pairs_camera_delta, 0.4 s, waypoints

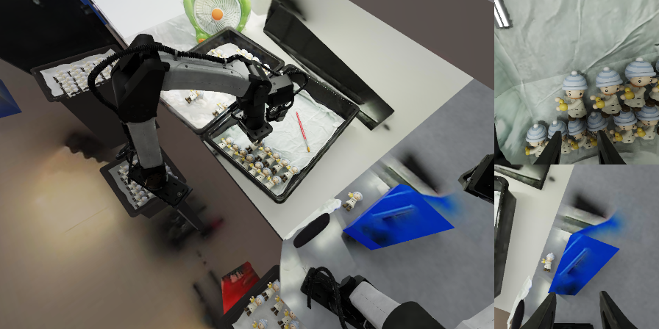R 422 36 429, 23 2 97, 85 49 -22, 42. L 21 -82 745, 3 45 89, 55 74 -39, 35. Camera 715, 0 -43 -90

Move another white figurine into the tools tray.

R: grip=-1 | L: position x=-9 y=+11 z=+26 rotation rx=+0.7 ry=-2.3 rz=+0.6 grip=-1
